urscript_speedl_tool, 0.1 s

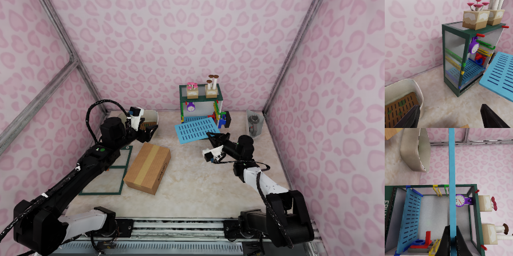R 81 635 491, -75 3 67, -1 -100 4, 6. L -195 583 515, 53 26 81, 84 -2 -54, 77. Camera 880, 0 77 64, 100 0 0

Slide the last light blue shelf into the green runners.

speedl(in_tool([-0.034, 0.029, -0.016, 0.05, -0.30, 0.02]), a=5) # right
rq_move(255) # right
speedl(in_tool([0.003, -0.001, 0.003, 0.02, -0.01, -0.01]), a=5) # left
rq_move(40) # left
